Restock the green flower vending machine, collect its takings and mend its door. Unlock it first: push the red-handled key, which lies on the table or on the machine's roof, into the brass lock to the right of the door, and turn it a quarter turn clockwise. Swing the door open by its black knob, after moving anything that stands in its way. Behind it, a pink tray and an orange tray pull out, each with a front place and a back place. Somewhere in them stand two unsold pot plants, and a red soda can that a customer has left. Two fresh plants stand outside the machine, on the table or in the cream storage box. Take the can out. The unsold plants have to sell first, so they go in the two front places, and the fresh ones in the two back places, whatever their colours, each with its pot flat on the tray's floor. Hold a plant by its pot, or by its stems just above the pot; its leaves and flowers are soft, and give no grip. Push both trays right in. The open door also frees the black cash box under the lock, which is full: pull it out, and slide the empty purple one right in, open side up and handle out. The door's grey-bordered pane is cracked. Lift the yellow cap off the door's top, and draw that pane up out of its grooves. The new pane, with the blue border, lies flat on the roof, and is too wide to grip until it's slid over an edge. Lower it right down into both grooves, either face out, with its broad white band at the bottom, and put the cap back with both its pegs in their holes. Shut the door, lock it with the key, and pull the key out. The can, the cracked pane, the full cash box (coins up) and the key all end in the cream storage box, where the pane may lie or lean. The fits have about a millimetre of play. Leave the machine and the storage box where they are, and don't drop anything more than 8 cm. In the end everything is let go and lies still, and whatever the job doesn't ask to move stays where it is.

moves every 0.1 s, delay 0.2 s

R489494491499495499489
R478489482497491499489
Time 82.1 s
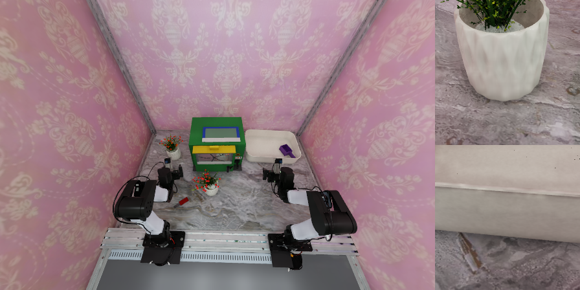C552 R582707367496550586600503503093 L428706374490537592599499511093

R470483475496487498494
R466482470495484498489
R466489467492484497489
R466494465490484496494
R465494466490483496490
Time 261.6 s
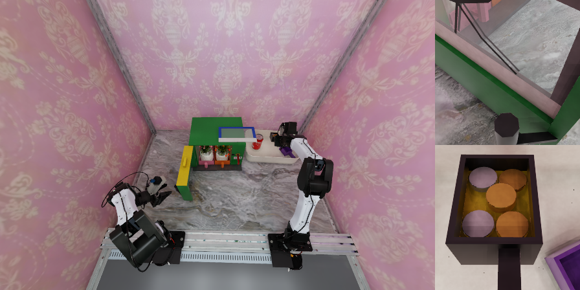C552 R601696410509579561599498488012 L438686328569549554563497422047

R497510512508498502490
R497504513508498502490
R497501512508498502490
R497504510506498502490
R496505509505498502490
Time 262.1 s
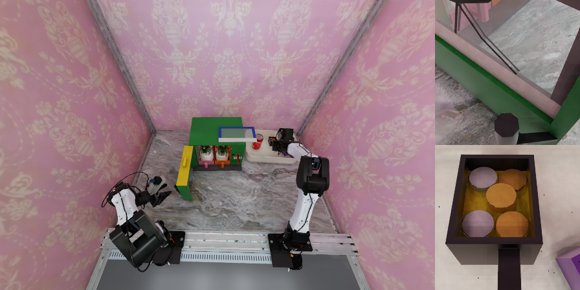C552 R601706411509578562599498488012 L438686328569549554563497422047

R496505508504498502490
R496502507504498502490
R497501506504498502490
R497502506504498502490
R497505505504498502490
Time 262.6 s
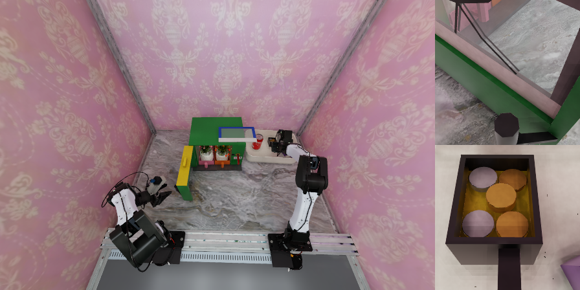C552 R601710411509577563599498488012 L438686328569549554563497422047

R497507505503498502490
R496506504502498502490
R496505503501498503490
R496505501501498503490
R497504500500498503490
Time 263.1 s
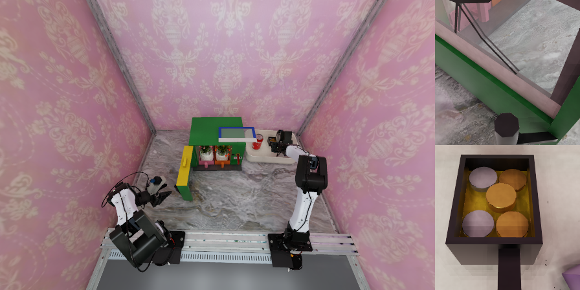C552 R602710413509575565599498488012 L438686328569549554563497422047

R496504500500498502490
R495504500500498503490
R495504500500498503490
R496504500
R497503499
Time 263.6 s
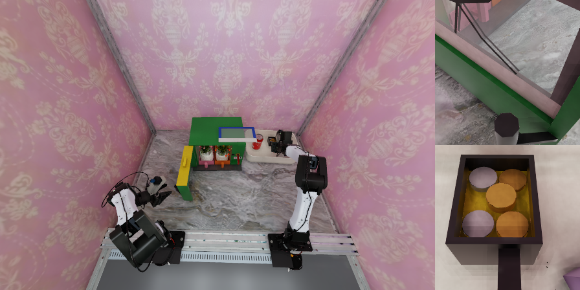C552 R601711413509575565599498488012 L438686328569549554563497422047

R498503499
R499503498
R499502498
R499502498
R500502498
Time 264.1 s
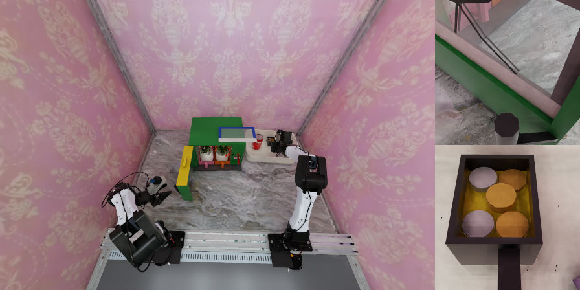C552 R600711414506575566599500490012 L438686328569549554563497422047

R500502498
R500502498
R500502498
R500502498
R500502498
R500502498
R500502498
R500502498
R500502498
R500502498
R499502498
R500502498499500500521
R500502498499500500521
R500501499499500499518
R501497502
R502495504
R503495504
R503482502
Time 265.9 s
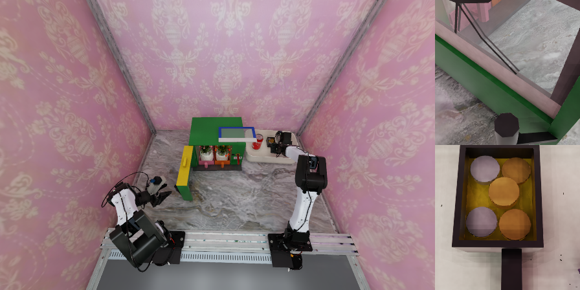C552 R600713412505577564600501490032 L438686328569549554563497422047

R502470500
R507462497501496499500
R512452497500492499500
R521453497499486498500
R528460496497481498500
R519472495498484498500
R514484492495482499496
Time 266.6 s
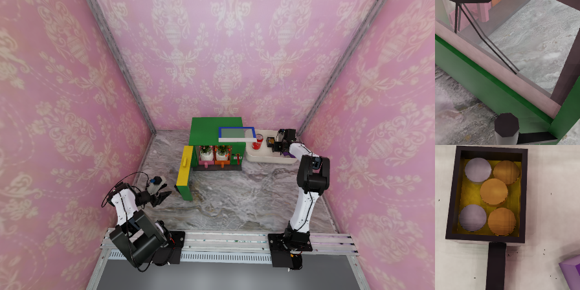C552 R602709411503580560600501495032 L438686328569549554563497422047

R508496490493481500500
R508498493493481500500
R506501493494485500500
R507503491494488500500
R504502492495488501500
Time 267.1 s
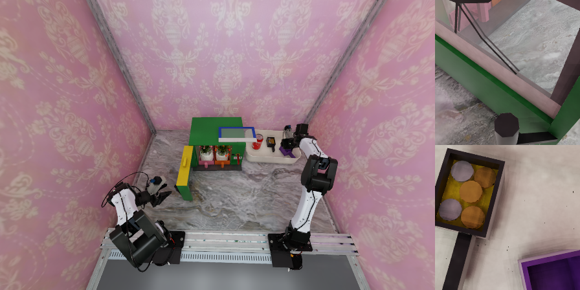C552 R612701410493582557599499514029 L438686328569549554563497422047

R504499495496489501500
R506499495496490501500
R507499495496490501500
R507500494496490501500
R505500494496492501500
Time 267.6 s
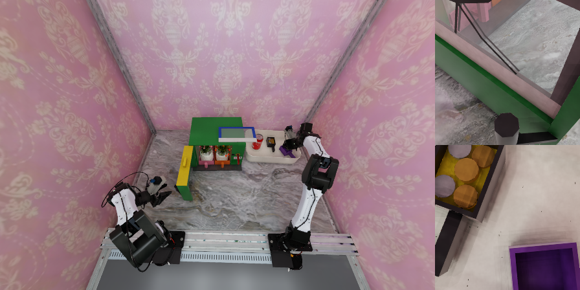C552 R615702408488585551597499524029 L438686328569549554563497422047

R501500494497494502500
R498499495498495502500
R497499497499496502500
R498498498500497502500
R499497499
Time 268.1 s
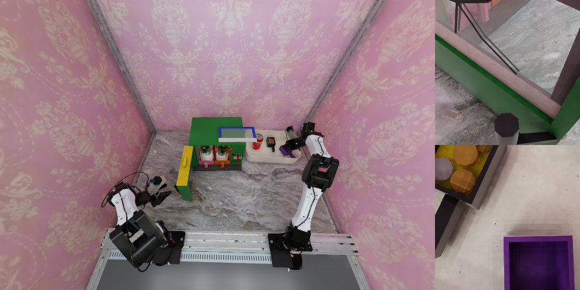C552 R617703407485587547595500531029 L438686328569549554563497422047

R500498499
R501498500
hold
hold
hold
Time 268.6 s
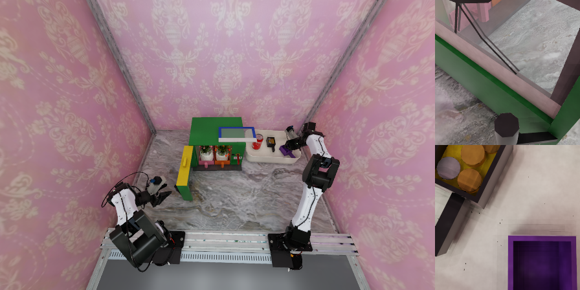C552 R616702406483587547594501533029 L438686328569549554563497422047

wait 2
R498509505
R497518510
R496524513
R495524514501501499500
R496515513
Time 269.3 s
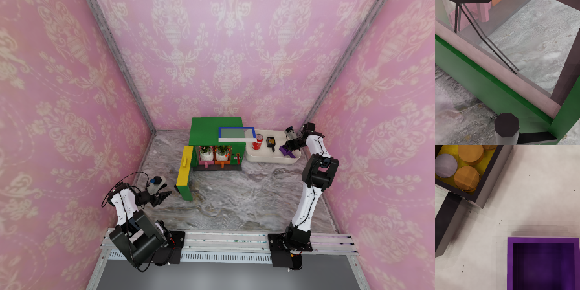C552 R617704407482587546594502533029 L438686328569549554563497422047

R496509512503502499500
R497508509502502499500
R498511507
R498511504
R497512503
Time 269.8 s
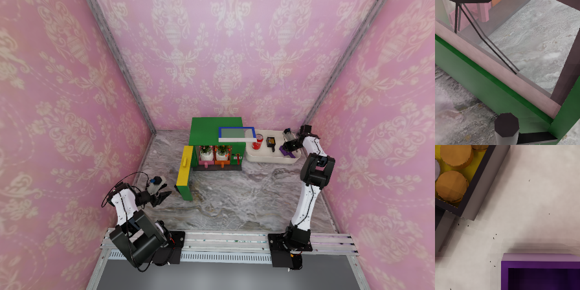C552 R616711410482587546594502533029 L438686328569549554563497422047

R497512502
R497514502
R496517501
R496515500
R496512499
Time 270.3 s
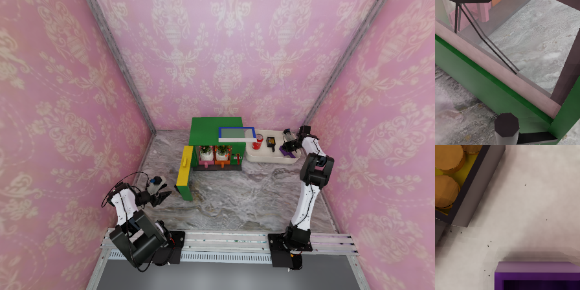C552 R617713411482586548594502533029 L438686328569549554563497422047

R497508500
R497507500
R497507500
R497507499
R498506499
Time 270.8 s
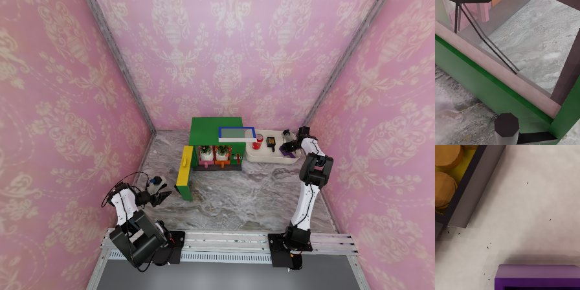C552 R616715412482586547594502533029 L438686328569549554563497422047

R500504499
hold
hold
hold
hold
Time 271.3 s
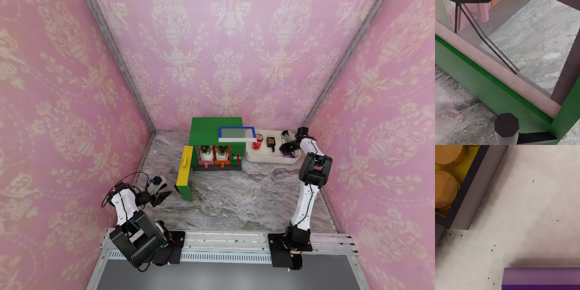C552 R615716412483587547595502532029 L438686328569549554563497422047

hold
hold
R499500499500500500485
R498500499500499500485
R497500499500500500478
R498498500501500500486
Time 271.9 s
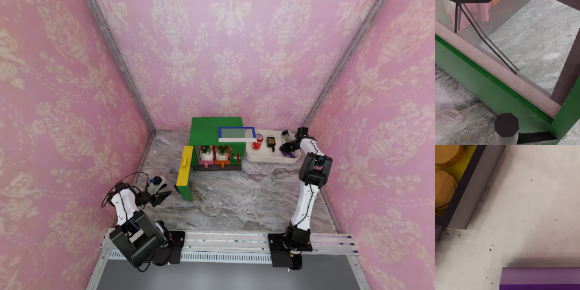C552 R615717411483587546595502532018 L438686328569549554563497422047

R498497500
R498497499
R498497498
R498498498
R496489499
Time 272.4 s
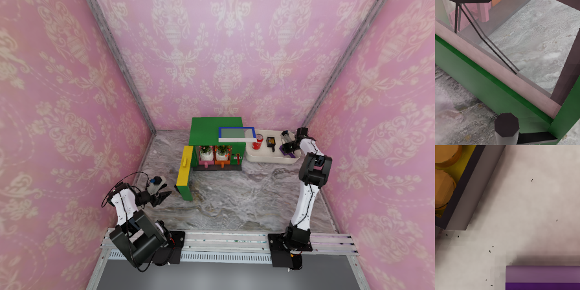C552 R615717412483587547595501532004 L438686328569549554563497422047

R494480500
R492470501
R491460503
R493448506505499499497
R495442505508500498497
R497438502510500498497
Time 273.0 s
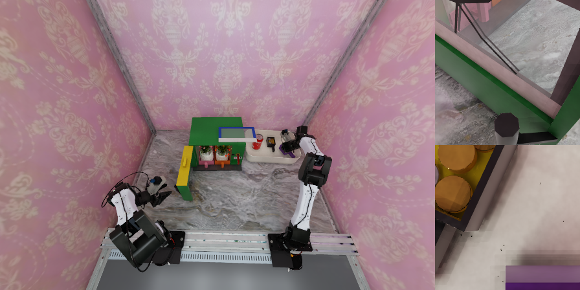C552 R614713412483587546595502532004 L438686328569549554563497422047

R498426503514500497497
R498416504517500497497
R498429504515500497497
R498433504515499498497
R498452503511499498497
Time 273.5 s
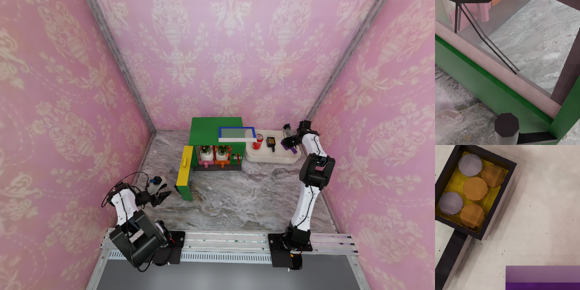C552 R613700413485584552595498531004 L438686328569549554563497422047

R498463502509499499497
R491466488507500500497
R486465475506502500497
R481461465506503500497
R485455479510502499497
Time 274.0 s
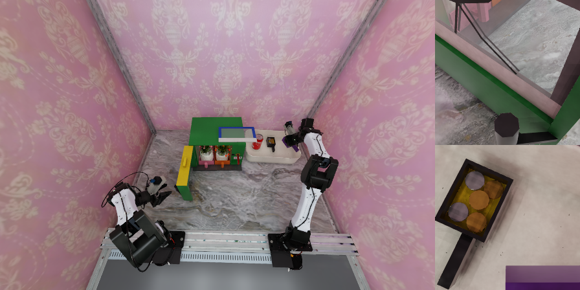C552 R612695410485583554595497531004 L438686328569549554563497422047

R486456481511502498497
R487463479510503498497
R484470468506504499497
R487470478507503499497
R487467479508503499497
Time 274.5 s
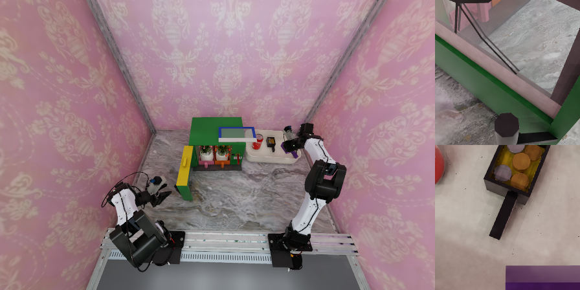C552 R605692396486584553596499528004 L438686328569549554563497422047

R488468477508504499497
R484472467506505500497
R487471476507504499497
R487471477507504499497
R486474476506504499497
